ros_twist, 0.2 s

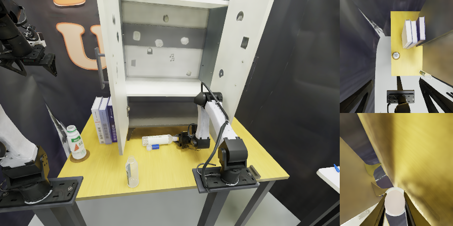R 423 -198 29, 66 61 -43, -52 -4 -85, 31. L 272 357 494, 45 -2 -89, 0 -100 2, 92. Camera -320 -18 683, 84 -15 -52, -14 -99 7

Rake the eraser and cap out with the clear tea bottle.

right_twist: {linear: {x: -0.007, y: -0.007, z: -0.001}, angular: {x: 0.00, y: 0.00, z: 0.00}}
right_gripper: {position: 0.000}
left_twist: {linear: {x: 0.000, y: 0.000, z: 0.000}, angular: {x: 0.00, y: 0.00, z: 0.00}}
left_gripper: {position: 0.092}
